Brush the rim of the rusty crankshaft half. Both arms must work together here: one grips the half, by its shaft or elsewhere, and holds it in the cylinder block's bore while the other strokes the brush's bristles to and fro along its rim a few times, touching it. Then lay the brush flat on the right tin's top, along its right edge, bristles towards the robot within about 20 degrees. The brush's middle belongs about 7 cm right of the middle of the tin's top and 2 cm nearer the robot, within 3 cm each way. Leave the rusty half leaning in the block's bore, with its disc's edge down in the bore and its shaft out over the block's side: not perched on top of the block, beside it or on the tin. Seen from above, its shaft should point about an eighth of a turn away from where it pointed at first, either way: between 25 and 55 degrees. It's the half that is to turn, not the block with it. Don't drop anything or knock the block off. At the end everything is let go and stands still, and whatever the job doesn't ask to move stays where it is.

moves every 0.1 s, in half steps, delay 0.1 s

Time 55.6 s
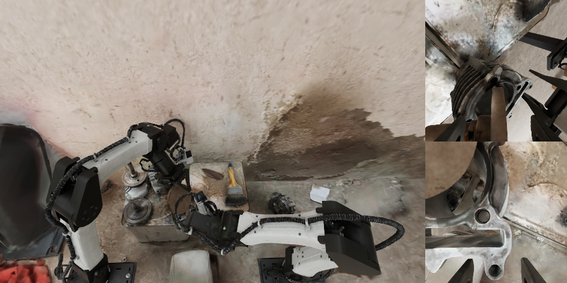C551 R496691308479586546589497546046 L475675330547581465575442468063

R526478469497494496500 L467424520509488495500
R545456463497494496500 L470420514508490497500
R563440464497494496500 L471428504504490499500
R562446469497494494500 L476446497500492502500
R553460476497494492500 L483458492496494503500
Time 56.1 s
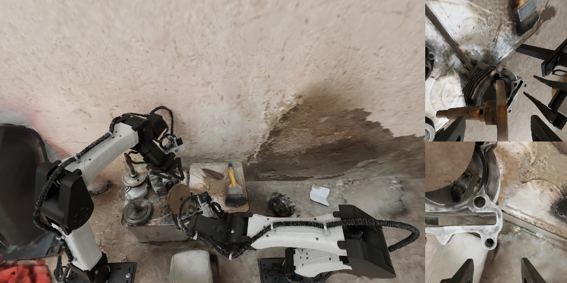C551 R500684305476585547589500545046 L470666337553581476574442467063

R542480483496492487500 L490470485494496503500
R534484484495492489500 L494474485494496503500
R530478488497492494500 L494478485493496505500
R526472489497492496500 L494478485494496503500
R524476489497492496500 L494478485494496503500
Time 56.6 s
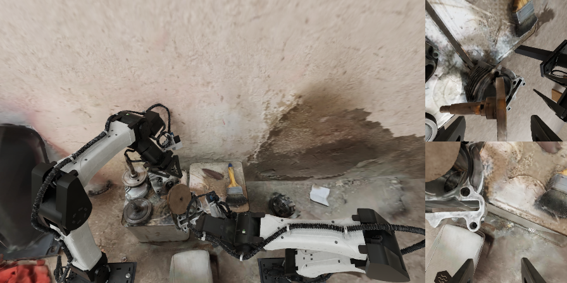C551 R505681304479586547590498544046 L469664337553581477574442467063

R518480488497490496500 L494478485494496503500
R513482490496490498500 L494478485494496503500
R509482489496490498500 L494478485493496505500
R509482489496490498500 L496478487494496503500
R509484489496490498500 L497482492496496503500
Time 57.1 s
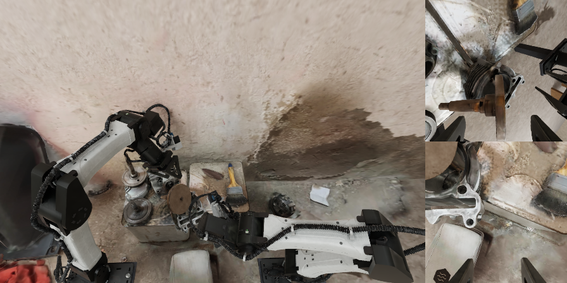C551 R506680304479586547590497544046 L469663336553581476575442467063

R507484489496490498500 L497488492496496503500
R507484489496490498500 L497490494496496503500
R507484489496490498500 L497490496496496503500
R507484489496490498500 L499490496
R507484489496490498500 L499492496
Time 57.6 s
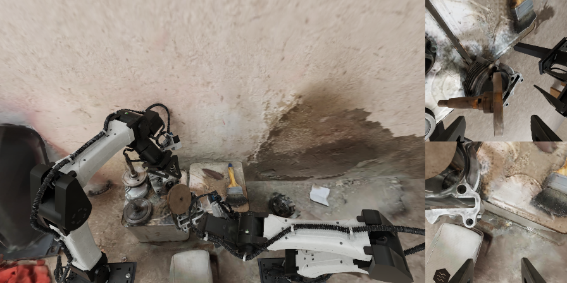C551 R507680304479586547590497544046 L469662336553581475575442468063

R505484489498490498500 L499494496
R501490490496492500500 L499494496
R501496492496494500500 L499494496
R501500494 L499494496
R497500492496496500500 L499494496
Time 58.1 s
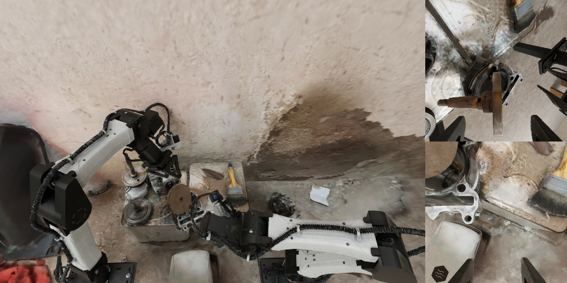C551 R508678303479586547589496546046 L469662336553581475575442468063

R497500492 L498496498
R497500494
R497500494
R495500493
R495500493
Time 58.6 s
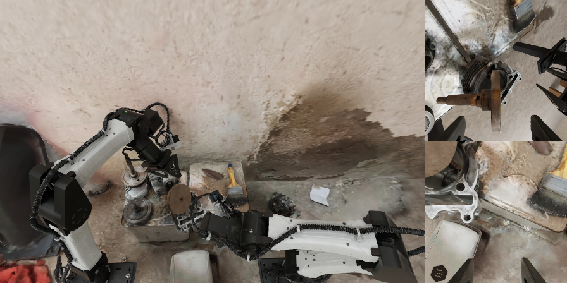C551 R508678303479586547589496546046 L468661335552581475575442469063

R497500494
R497500494
R495500493
R495500493
R495500493
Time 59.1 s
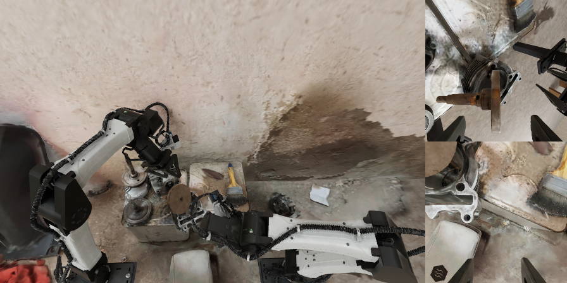C551 R508678303479586547589496546046 L468661335552581475576442470063

R497500494
R497500496
R497500496
R497500494
R495500493
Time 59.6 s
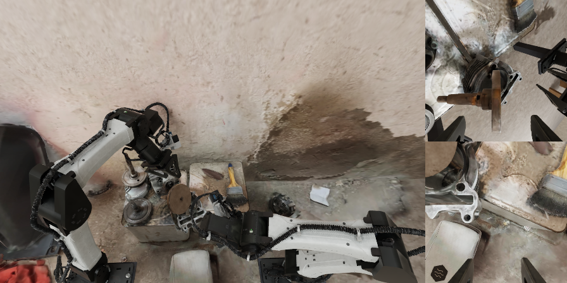C551 R508678303479586547589496546046 L468661335552582475576442470063

R497500494
R497500494
R497500494
R497500494
R497500496
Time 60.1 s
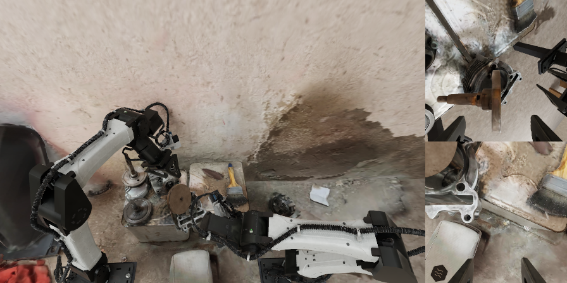C551 R508678303479586547589496546046 L468661335552582475576442470063

done
